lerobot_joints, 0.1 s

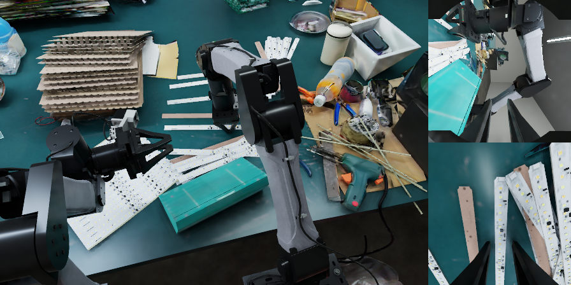R joints 7 136 112 -70 10 110, 439 -163 14, -5 -16 -99, -97 24 1, 36. L joints -1 95 30 68 83 -94, 289 19 184, 9 -100 -1, 2 -1 100, 28. Camera -108 7 717, 57 -13 -81, -23 -97 -1
{"right_j1.pos": 6.6, "right_j2.pos": 135.6, "right_j3.pos": 112.0, "right_j4.pos": -70.0, "right_j5.pos": 9.6, "right_j6.pos": 110.5, "right_grip.pos": 39, "left_j1.pos": -1.4, "left_j2.pos": 95.3, "left_j3.pos": 30.3, "left_j4.pos": 68.3, "left_j5.pos": 83.5, "left_j6.pos": -93.8, "left_grip.pos": 31}

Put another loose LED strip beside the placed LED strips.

{"right_j1.pos": 6.6, "right_j2.pos": 137.4, "right_j3.pos": 112.0, "right_j4.pos": -69.4, "right_j5.pos": 9.8, "right_j6.pos": 110.5, "right_grip.pos": 36, "left_j1.pos": -1.4, "left_j2.pos": 95.3, "left_j3.pos": 30.3, "left_j4.pos": 68.3, "left_j5.pos": 83.5, "left_j6.pos": -93.8, "left_grip.pos": 31}
